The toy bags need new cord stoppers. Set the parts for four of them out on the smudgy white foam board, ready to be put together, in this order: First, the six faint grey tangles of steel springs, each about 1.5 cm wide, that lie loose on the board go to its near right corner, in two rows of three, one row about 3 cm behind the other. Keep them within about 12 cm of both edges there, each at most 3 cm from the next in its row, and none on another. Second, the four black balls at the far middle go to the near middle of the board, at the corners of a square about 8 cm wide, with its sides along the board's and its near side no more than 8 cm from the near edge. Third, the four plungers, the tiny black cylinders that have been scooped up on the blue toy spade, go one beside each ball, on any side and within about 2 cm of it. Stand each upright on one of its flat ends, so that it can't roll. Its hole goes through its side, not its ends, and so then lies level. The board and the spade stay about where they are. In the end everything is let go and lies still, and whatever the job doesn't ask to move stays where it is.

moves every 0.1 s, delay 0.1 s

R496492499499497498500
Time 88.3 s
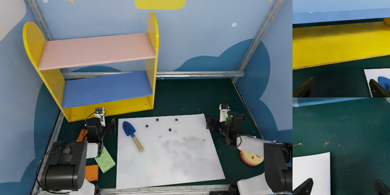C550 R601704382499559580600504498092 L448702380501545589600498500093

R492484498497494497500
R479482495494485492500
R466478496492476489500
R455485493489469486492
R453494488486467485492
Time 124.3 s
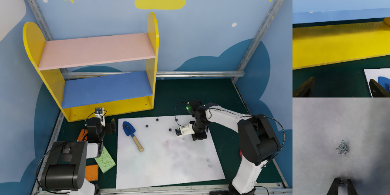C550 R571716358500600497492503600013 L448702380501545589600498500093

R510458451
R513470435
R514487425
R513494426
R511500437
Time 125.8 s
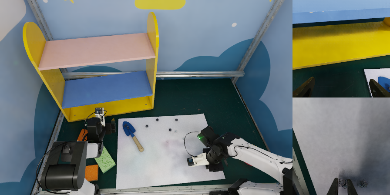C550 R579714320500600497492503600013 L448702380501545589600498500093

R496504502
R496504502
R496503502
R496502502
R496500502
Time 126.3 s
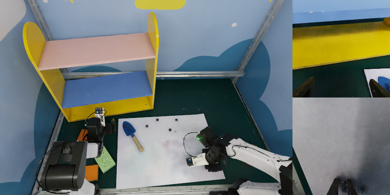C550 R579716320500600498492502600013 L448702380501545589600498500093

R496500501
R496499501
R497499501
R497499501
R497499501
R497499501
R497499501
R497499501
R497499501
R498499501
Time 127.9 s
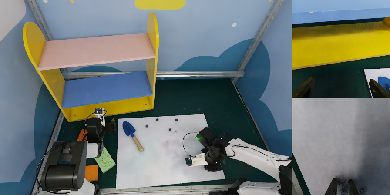C550 R578716321500600498492502600020 L448702380501545589600498500093

hold
hold
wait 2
R500489501
R500479502
R494468513500500500504
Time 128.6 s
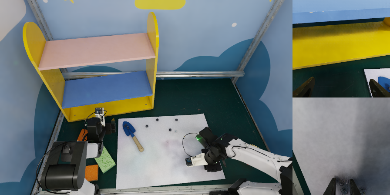C550 R577716320499600499492501600020 L448702380501545589600498500093

R486461526
R478469540499500499507
R475481546497500498505
R474493550497500498507
R472497553498499499505
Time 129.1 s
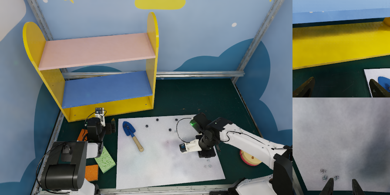C550 R568705334499600500492500600028 L448702380501545589600498500093

R474500552
R475503550
R483510537
R490516527
R497518516
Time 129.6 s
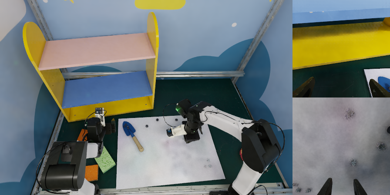C550 R557707352499600499492501600032 L448702380501545589600498500093

R499517514
R499514514
R500513512
R502510509
R503508506
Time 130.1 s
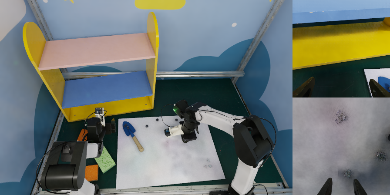C550 R555712355499600499492501600032 L448702380501545589600498500093

R504506504
R505506502
R505506502
R505506501
R505506501
R505506501
R505506501
R505506501
R505505501
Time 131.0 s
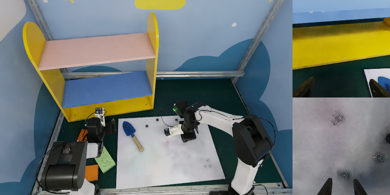C550 R556713356499600499492501600032 L448702380501545589600498500093

R503503500
hold
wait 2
R500502500
R500504501
R500506502
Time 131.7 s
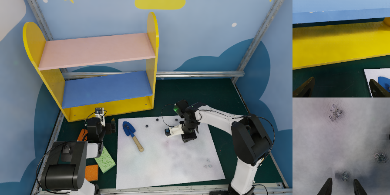C550 R556714356500600499491501600032 L448702380501545589600498500093

R500507502
R500506502
R500505502
R500504502
R500504502
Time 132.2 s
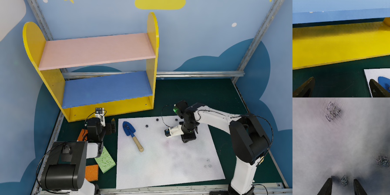C550 R556716357500600498491502600032 L448702380501545589600498500093

R500503502
R500502501
hold
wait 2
R501501500500501500495
R501501500500501500495
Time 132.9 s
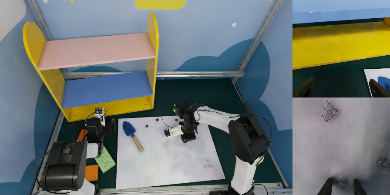C550 R556717357500600498491501600031 L448702380501545589600498500093

R500501500500501500492
R500500500500500500492
R500500500500500500492
R500500500500500500492
R500500500500500500492
